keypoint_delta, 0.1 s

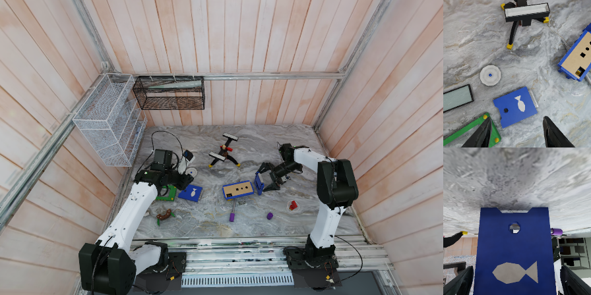R 189 805 439, -76 63 -18, 22 -1 -98, 91. L -155 705 411, 36 79 49, 81 0 -59, 55. Camera 880, 0 78 63, 100 0 0

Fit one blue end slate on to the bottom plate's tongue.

R504493501499499507500502498 L521523504519496471522498501
